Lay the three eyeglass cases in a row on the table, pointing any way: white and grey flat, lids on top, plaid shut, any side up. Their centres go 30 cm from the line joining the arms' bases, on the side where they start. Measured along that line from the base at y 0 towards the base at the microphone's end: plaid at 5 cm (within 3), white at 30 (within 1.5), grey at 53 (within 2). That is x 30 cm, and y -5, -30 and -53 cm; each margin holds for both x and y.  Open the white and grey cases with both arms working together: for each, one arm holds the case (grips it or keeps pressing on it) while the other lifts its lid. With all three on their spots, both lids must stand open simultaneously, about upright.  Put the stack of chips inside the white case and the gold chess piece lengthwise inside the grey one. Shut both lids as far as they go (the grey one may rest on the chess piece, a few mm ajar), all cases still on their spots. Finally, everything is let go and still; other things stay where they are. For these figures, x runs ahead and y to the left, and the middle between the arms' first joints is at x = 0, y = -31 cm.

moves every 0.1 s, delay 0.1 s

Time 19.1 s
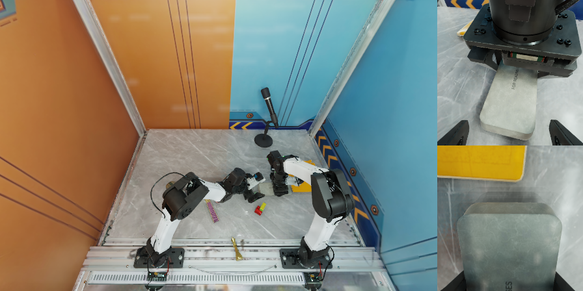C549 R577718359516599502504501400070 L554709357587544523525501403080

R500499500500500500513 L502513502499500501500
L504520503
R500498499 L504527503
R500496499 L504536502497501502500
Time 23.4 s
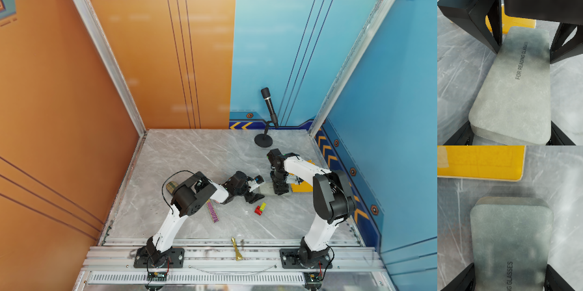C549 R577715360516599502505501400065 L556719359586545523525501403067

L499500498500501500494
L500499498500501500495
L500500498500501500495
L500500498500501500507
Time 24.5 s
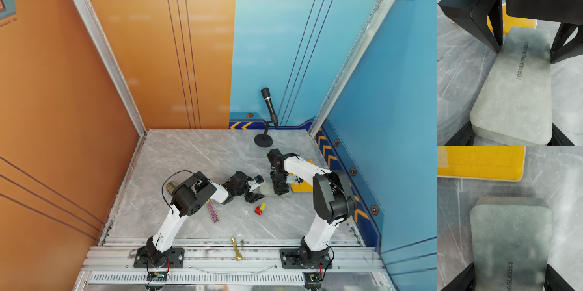C549 R577715359516599502505501400065 L556719359586545523525500403067

R500495501481500499500
R500494502474499499500
R500493501470500499500
R500494501471500500500
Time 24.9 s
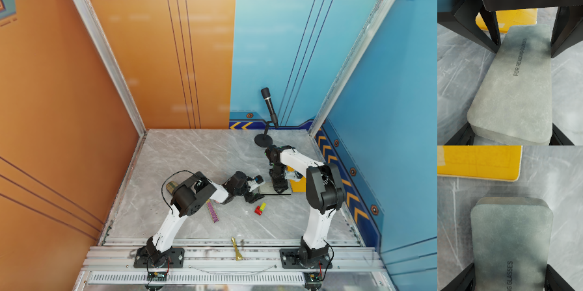C549 R577713360519596479504478403065 L556719359586545523525500403067

R501494501473500500500
R500496500480500501500
R500497500485500501500
R500499500491500502529
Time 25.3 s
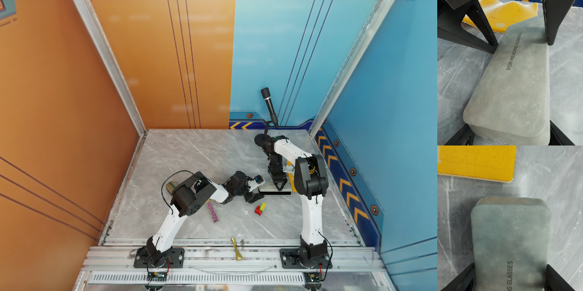C549 R577711361520589459504457410065 L556719359586545523526500403067

R500500500494501502529
R500497498496501502517
R499494498497500502500
R498490500499500502500
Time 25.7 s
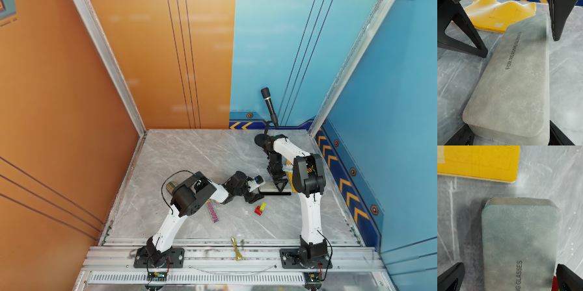C549 R577712362520589458504456410093 L556719359586545522524500403067

R497486502502500502500
R497481503507500502500
R496477503512499503500
R498475499520499502500
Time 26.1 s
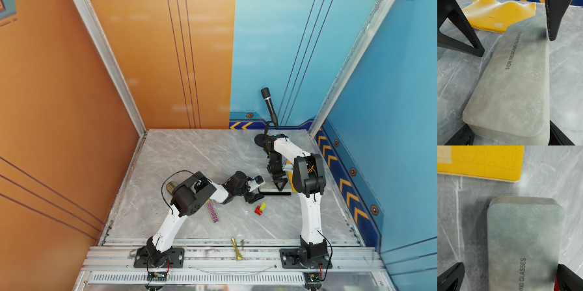C549 R576711364519591463504462408093 L556719359586545522524500403067

R500476495526499502500
R500481494531500501500
R500485498535500500500
R500489503538500500500
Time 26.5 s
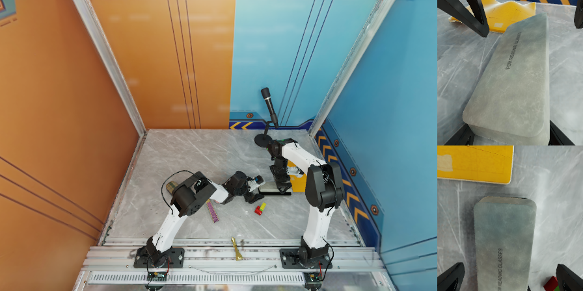C549 R577705358517598488506487401093 L556719359586545522524500403067

R500492506540500500500
R499495510543500500495
R498496512545500500495
R497497514546501502494
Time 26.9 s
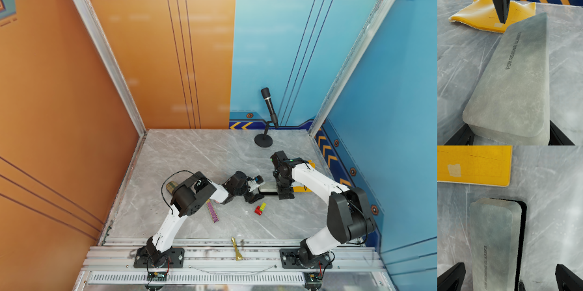C549 R578707353517596524508523403088 L556719359586545522524500403067

R497495516548502503494
R497492518545503505494
R496488519543504506494
R495483521535504506494
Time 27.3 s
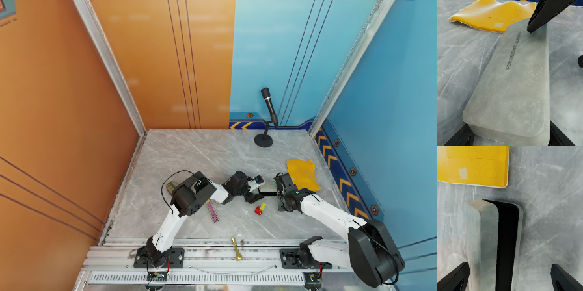C549 R579712349515581557508556418080 L556719359586545522524500403067

R495481520528504505494
R496479520519503504494
R496481516513502503494
R497485512509502502494
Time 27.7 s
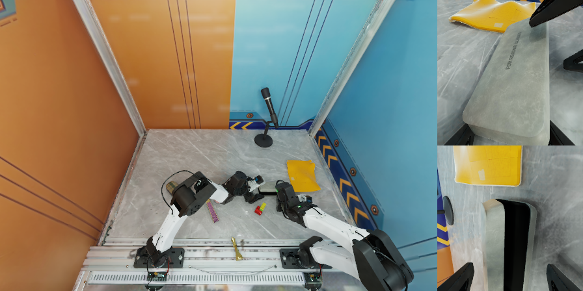C549 R578710352513570571504571430071 L556719359586545522524500403067

R498488509506501501494
R499491507505501501495
R499493505503500500500
R499494504
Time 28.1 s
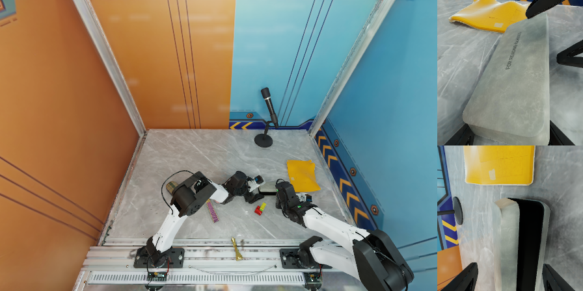C549 R578708354513566573502574433064 L556719359586545522524500403067

R499496502
R499497502
R499497501
R499497501
R499498501
